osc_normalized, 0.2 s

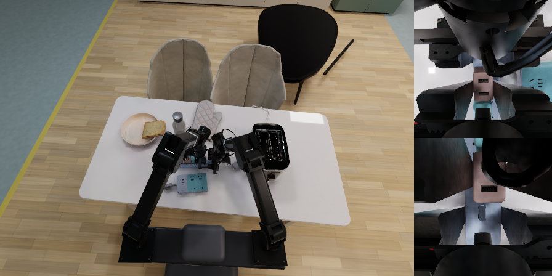R 405 -15 18, 0 37 -93, 100 1 0, 43. L 410 19 63, 1 -14 -99, -100 0 -1, 27. Camera -93 8 1131, 51 -1 -86, 2 -100 2

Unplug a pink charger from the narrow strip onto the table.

[0.002, 0.003, 0.000, 0.001, -0.004, -0.001, 0.28, -0.002, 0.001, 0.044, -0.004, 0.000, -0.001, 1.00]
